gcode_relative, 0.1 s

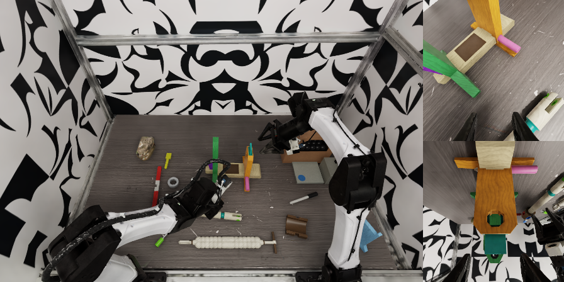R 413 -123 196, 2 69 -72, -100 3 1, 55. L 266 43 88, 59 -44 -68, -72 -67 -19, 39. Camera -126 59 882, 63 0 -78, 0 -100 0

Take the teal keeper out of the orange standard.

T1 G91 G1 X0.4 Y0.3 Z0.3 A0.0 B0.0 C0.0 S54.5
T2 G91 G1 X-1.9 Y9.7 Z-2.8 A0.3 B0.9 C-3.5 S42.4
